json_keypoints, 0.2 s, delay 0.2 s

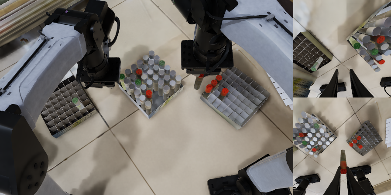R 265 -145 199, 4 -3 -100, -20 -98 3, 15. L 314 94 125, 2 -1 -100, -19 -98 1, 28. Camera 6 0 705, 40 -1 -92, -15 -99 -5
{"right": {"points": [260.2, -140.6, 319.1, 268.5, -127.6, 198.9, 261.5, -161.6, 199.7]}, "left": {"points": [311.3, 95.7, 244.7, 309.3, 70.8, 125.0, 318.2, 117.8, 124.6]}}

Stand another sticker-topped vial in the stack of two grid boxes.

{"right": {"points": [246.3, -193.2, 328.2, 272.9, -184.4, 210.6, 268.5, -213.4, 211.1]}, "left": {"points": [315.6, 65.6, 244.9, 315.7, 37.7, 125.6, 325.0, 85.9, 124.5]}}
